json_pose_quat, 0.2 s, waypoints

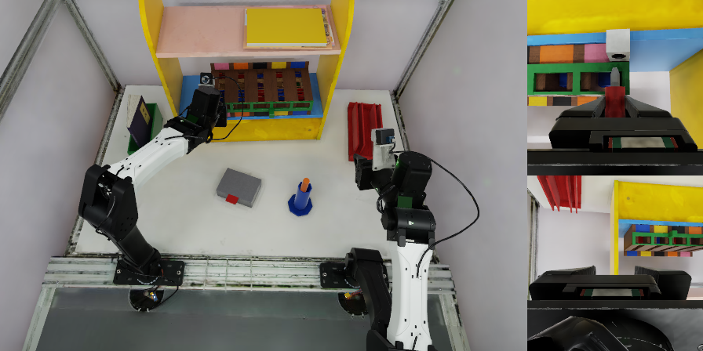R 232 -286 309, 89 15 -42, -17 99 0, 47. L 455 127 234, 86 -3 -51, 3 100 0, 22. Camera -198 -24 969, 49 -1 -87, 1 -100 1
{"right": {"position": [0.232, -0.286, 0.309], "rotation": [0.536, -0.070, 0.840, 0.044], "gripper": 0.047}, "left": {"position": [0.455, 0.127, 0.234], "rotation": [0.495, 0.014, 0.869, -0.008], "gripper": 0.022}}

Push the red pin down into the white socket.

{"right": {"rotation": [0.536, -0.071, 0.840, 0.044], "gripper": 0.048}, "left": {"position": [0.456, 0.129, 0.223], "rotation": [0.492, 0.011, 0.871, -0.006], "gripper": 0.016}}
